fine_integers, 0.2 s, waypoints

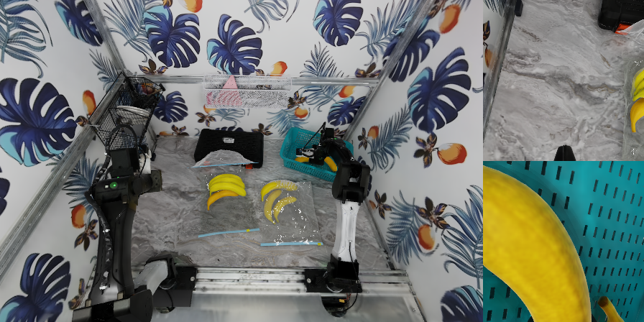R 585 -340 28, 41 11 -90, 91 -14 40, 30. L 260 351 288, 63 9 -77, 13 -99 0, 0. Camera -122 48 878, 63 -1 -78, 1 -100 2
58450,-33953,2833,21608,19148,5812,3025,25964,35099,28778,-29095,-1957,-10393,0

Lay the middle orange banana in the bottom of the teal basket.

58681,-34588,2534,21818,18689,5947,2542,25992,35107,28804,-29085,-1954,-10412,0
